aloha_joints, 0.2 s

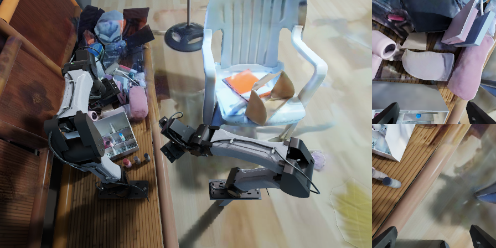R joints 64 66 48 -41 11 16, 151 18 141, 38 36 -85, 70 -71 1, 91. L joints 14 91 84 -65 3 -21, 341 307 186, 30 4 -95, 54 -83 14, 85. Camera -170 -28 856, 50 0 -87, 0 -100 0
[0.239, 1.588, 1.459, -1.127, 0.048, -0.359, 0.92, 1.113, 1.159, 0.844, -0.716, 0.196, 0.285, 0.99]

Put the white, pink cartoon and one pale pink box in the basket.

[0.169, 1.677, 1.548, -1.046, 0.001, -0.179, 0.93, 1.113, 1.159, 0.844, -0.718, 0.195, 0.285, 1.00]
